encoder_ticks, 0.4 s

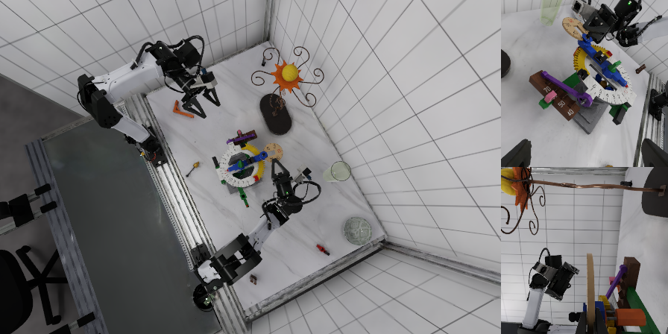R joints 12 122 71 55 -67 91, 453 -47 182, 18 98 1, 2 0 -100, 5. L joints 16 89 77 -72 65 51, 318 232 245, 28 -86 -42, -74 -48 47, 90. Camera 297 -149 976, 8 16 -98, 89 -45 0
2189,3436,2852,2671,1280,3087,5,2225,3061,2929,1234,2791,2628,90

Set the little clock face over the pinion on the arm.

2191,3426,2837,2674,1287,3086,0,2225,3061,2929,1234,2791,2628,90
